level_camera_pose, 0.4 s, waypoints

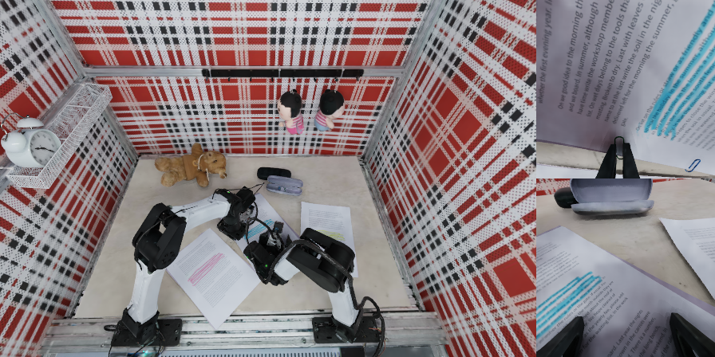R 49 886 431, 22 42 88, 97 1 -24, 79. L -118 884 426, -1 100 -1, 84 0 -54, 7. Camera 899, 1 78 63, 100 -1 0
R512721358522542588597501476079 L470721357499600499584500446007

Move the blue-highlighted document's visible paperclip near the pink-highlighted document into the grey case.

R512725356519547586598499478078 L466718350494600493584501446004
